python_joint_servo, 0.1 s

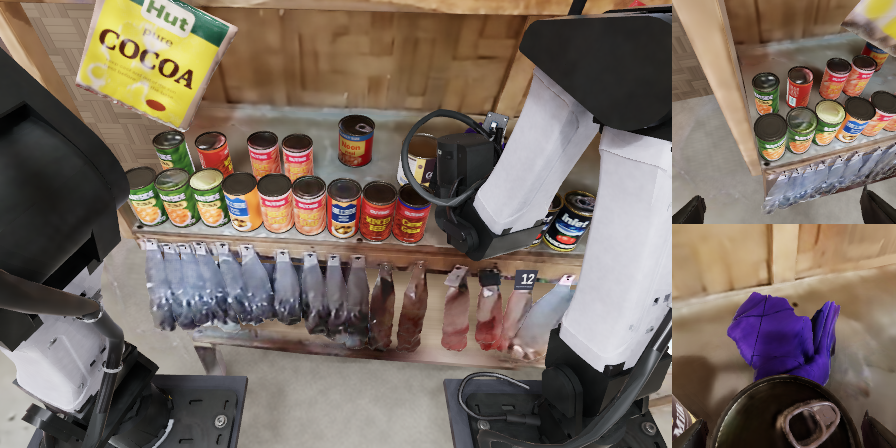R joints 19 110 25 60 43 18, 390 -219 60, 85 -43 -31, -45 -89 0, 86. L joints 70 68 54 -72 62 85, 203 355 222, 84 -26 -48, -29 -96 1, 86. Camera -129 12 494, 67 1 -74, 2 -100 0
right.servo_j([0.329, 1.925, 0.439, 1.048, 0.755, 0.308])
right.gripper.move(0.086)
left.servo_j([1.229, 1.191, 0.939, -1.255, 1.079, 1.486])
left.gripper.move(0.086)

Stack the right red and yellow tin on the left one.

right.servo_j([0.336, 1.948, 0.444, 1.039, 0.762, 0.308])
